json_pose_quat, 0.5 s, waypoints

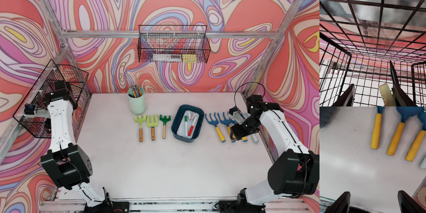R 298 -326 166, 13 6 -99, 35 -94 -1, 71. L 286 539 279, -5 72 -70, 99 10 4, 58. Camera -123 67 899, 64 -1 -77, -1 -100 0
{"right": {"position": [0.298, -0.326, 0.166], "rotation": [0.017, -0.982, -0.176, -0.069], "gripper": 0.071}, "left": {"position": [0.286, 0.539, 0.279], "rotation": [0.277, -0.614, -0.687, -0.273], "gripper": 0.058}}

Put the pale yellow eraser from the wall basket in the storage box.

{"right": {"gripper": 0.070}, "left": {"position": [0.287, 0.540, 0.280], "rotation": [0.282, -0.611, -0.687, -0.273], "gripper": 0.005}}
